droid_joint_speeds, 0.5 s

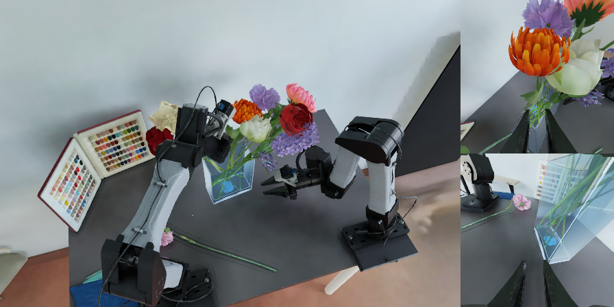R joints 32 112 17 75 -47 -26, 215 -26 62, 15 96 -24, 98 -10 18, 28. L joints -31 71 67 -37 17 12, 283 83 272, 46 -63 -63, -78 -62 4, 25. Camera -248 223 1001, 55 -16 -82, -28 -96 0

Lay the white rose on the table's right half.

[-0.46, -0.08, 0.06, 0.26, -0.43, 0.43, 0.70, -0.06, -0.30, -0.78, 0.96, 0.03, -0.07, 0.74]
